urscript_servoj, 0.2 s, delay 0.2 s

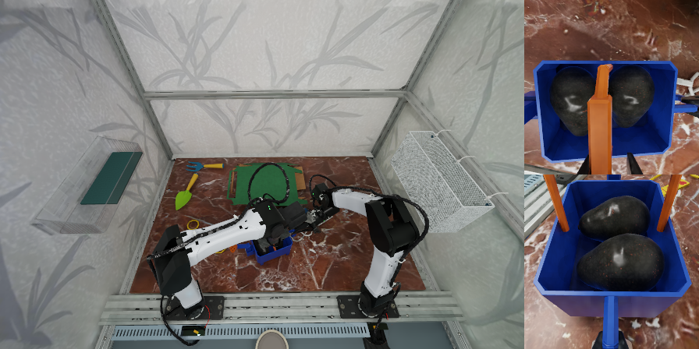R joints 18 109 65 -50 -58 -94, 252 -66 77, -31 80 -52, 93 36 0, 9. L joints -62 94 82 -68 -16 -83, 198 33 156, 31 -1 -95, 36 -92 12, 23. Camera -133 63 882, 65 0 -76, -1 -100 -1
servoj([0.3213, 1.9019, 1.1397, -0.8758, -1.0103, -1.6467]) # right
rq_move(231) # right
servoj([-1.0890, 1.6445, 1.4254, -1.1901, -0.2823, -1.4475]) # left
rq_move(192) # left

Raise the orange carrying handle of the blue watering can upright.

servoj([0.3230, 1.8999, 1.1396, -0.8746, -1.0072, -1.6431]) # right
rq_move(255) # right
servoj([-1.0930, 1.7776, 1.6014, -1.3544, -0.3117, -1.4500]) # left
rq_move(194) # left
